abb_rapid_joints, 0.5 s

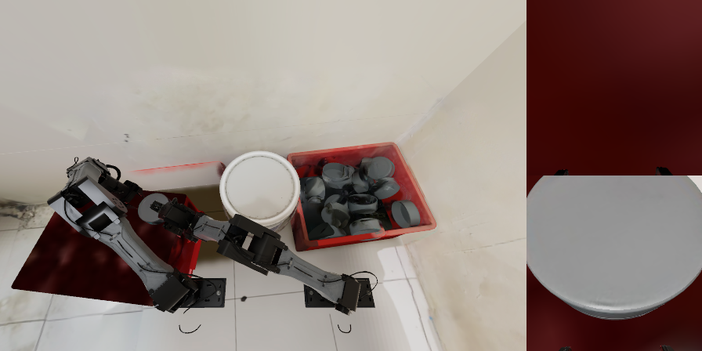R joints 67 155 108 4 1 1, 258 367 -62, 31 67 -67, 91 -42 0, 51. L joints 44 155 123 -71 4 -20, 326 531 -78, -10 -21 -97, 91 -42 -1, 51. Camera 52 5 728, 44 0 -90, 0 -100 0
T_ROB_R: MoveAbsJ [67.0,154.5,108.4,4.0,1.1,1.1], vmax, fine, tool0;
T_ROB_R: g_MoveTo 51.1;
T_ROB_L: MoveAbsJ [44.4,154.6,122.7,-71.0,4.5,-20.4], vmax, fine, tool0;
T_ROB_L: g_MoveTo 50.7;

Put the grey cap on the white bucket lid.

T_ROB_R: MoveAbsJ [67.0,156.0,111.0,3.0,1.2,1.1], vmax, fine, tool0;
T_ROB_R: g_MoveTo 50.3;
T_ROB_L: MoveAbsJ [44.2,154.9,122.3,-71.8,5.3,-20.2], vmax, fine, tool0;
T_ROB_L: g_MoveTo 49.9;
